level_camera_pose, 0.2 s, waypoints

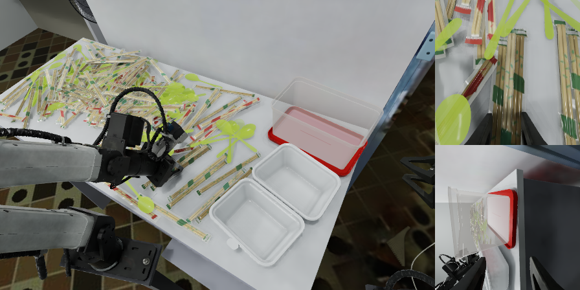R 352 512 284, -50 44 74, 37 89 -27, 49. L -171 570 365, 44 80 42, 69 0 -73, 31. Camera 583, -8 80 59, 99 10 0
R588628321450544574537589473049 L457642341544580542569500427031

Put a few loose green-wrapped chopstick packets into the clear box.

R588628321450544574537589473050 L456637340542581540569500428025
